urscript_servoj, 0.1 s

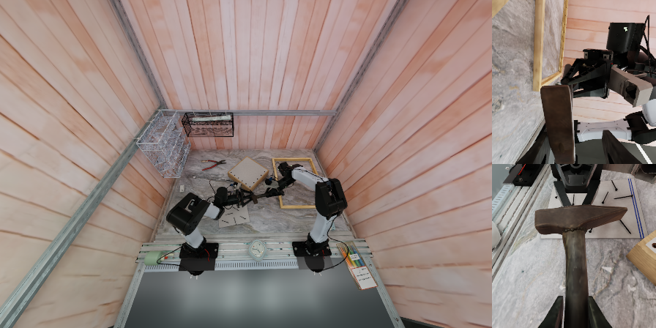R joints 17 108 76 -62 -51 -85, 274 -81 108, -28 73 -62, 96 24 -14, 21. L joints -29 97 22 66 47 -90, 253 20 128, 22 -97 -10, 14 -7 99, 47. Camera -114 66 878, 63 -2 -77, -2 -100 1
servoj([0.2961, 1.8770, 1.3220, -1.0814, -0.8917, -1.4819]) # right
rq_move(196) # right
servoj([-0.5064, 1.6845, 0.3833, 1.1572, 0.8249, -1.5784]) # left
rq_move(122) # left

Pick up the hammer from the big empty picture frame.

servoj([0.2952, 1.8691, 1.3200, -1.0800, -0.8999, -1.4780]) # right
rq_move(255) # right
servoj([-0.3944, 1.5738, 0.3070, 1.0587, 0.9454, -1.5341]) # left
rq_move(120) # left
